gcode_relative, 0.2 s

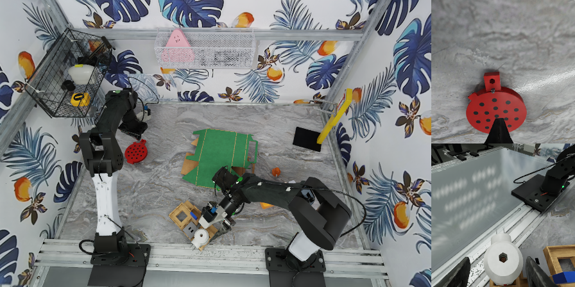R 61 3 117, -65 64 -41, 71 71 -1, 60. L 470 331 71, -2 0 -100, -34 -94 0, 0. Camera -116 -43 903, 56 3 -83, 3 -100 -1

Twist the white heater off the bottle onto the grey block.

T1 G91 G1 X-0.3 Y-0.2 Z0.1 A0.0 B0.0 C0.0 S59.9
